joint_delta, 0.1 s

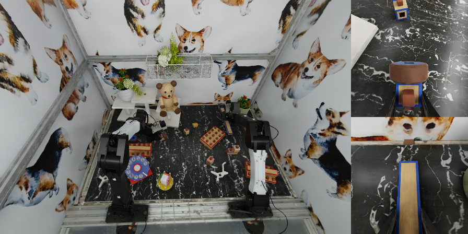R joints -4 141 102 -6 -3 -2, 627 -330 17, 72 1 -70, 1 -100 -1, 31. L joints -7 111 78 -40 35 62, 400 161 86, 17 -59 -79, -96 -28 0, 31. Camera -130 71 884, 65 -2 -76, -3 -100 0

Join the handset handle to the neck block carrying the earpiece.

R501500499495499498469 L519553520522527529469
